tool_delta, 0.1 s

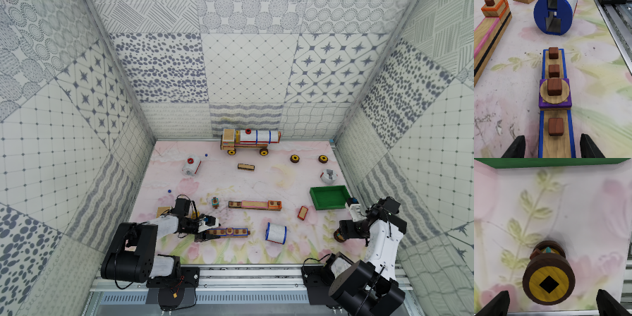R 467 793 262, 5 97 24, 100 -6 2, 76. L -83 851 279, 87 49 2, 1 2 -100, 48. Camera 894, 0 78 63, 100 0 0

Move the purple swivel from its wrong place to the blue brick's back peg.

R500500500500500500501 L488504509500498496501
